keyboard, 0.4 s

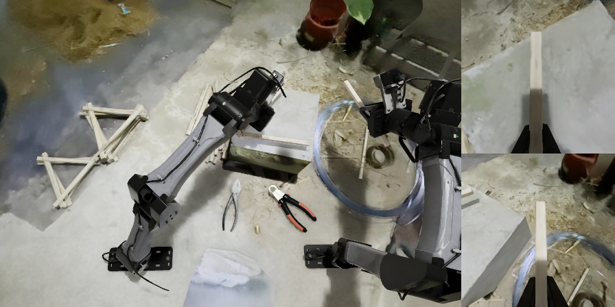R 355 620 315, -26 71 65, 94 1 35, 12. L 87 686 344, 37 83 42, 76 -1 -65, 12. Camera 894, 0 95 30, 100 0 0

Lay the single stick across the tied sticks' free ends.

R> x12 L> d2 f20 w1 j1 x12
